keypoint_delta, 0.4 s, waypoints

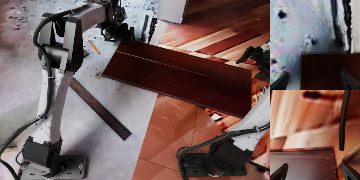R 482 585 486, -17 95 28, 81 30 -51, 92. L -45 587 658, 39 86 33, 91 -30 -29, 92. Camera 617, 1 84 54, 100 -1 0

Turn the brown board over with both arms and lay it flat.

R500510500496496500494501499 L505511499503498494505501497
